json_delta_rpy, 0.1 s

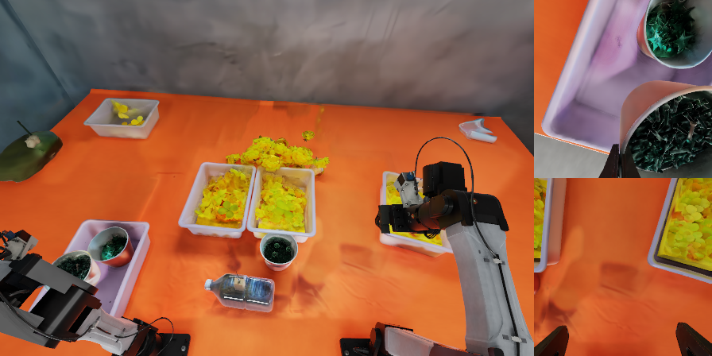R 263 -337 277, 44 1 -90, 1 -100 0, 92. L 116 560 188, 22 -11 -97, 43 -88 20, 5. Camera -88 15 834, 66 -1 -75, 2 -100 3

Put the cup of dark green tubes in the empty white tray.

{"right": {"grip": 1.00}, "left": {"position": {"x": 0.3, "y": -1.2, "z": -14.9}, "rotation": {"roll": -0.4, "pitch": 0.0, "yaw": -0.2}, "grip": 0.03}}
